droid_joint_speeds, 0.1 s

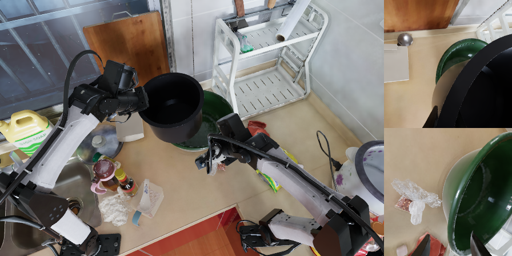R joints 31 69 57 -44 0 -90, 270 -144 167, 48 30 -82, 70 43 57, 43. L joints -30 97 107 -59 -3 -37, 387 96 297, 61 -28 -75, 2 -93 36, 14. Camera -112 -47 875, 55 -2 -83, -5 -100 -1

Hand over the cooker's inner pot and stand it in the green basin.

[0.50, 0.08, 0.11, -0.18, 0.10, 0.16, 0.64, -0.18, 0.21, 0.06, 0.17, -0.21, -0.21, 1.00]
